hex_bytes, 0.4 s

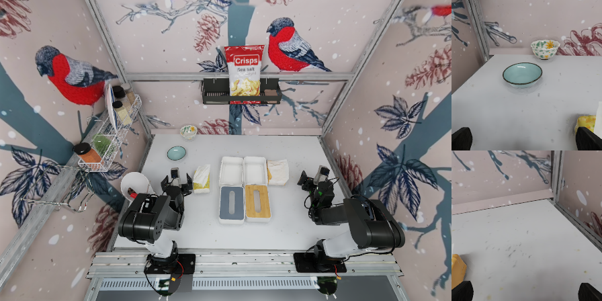R 434 766 503, 24 21 95, 96 8 -27, 91. L -237 764 494, -20 15 97, 98 6 19, 91. Camera 873, 0 75 66, 100 0 0

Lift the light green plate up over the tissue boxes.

8008008008008008000008D17FB8D174E70E9E72D8
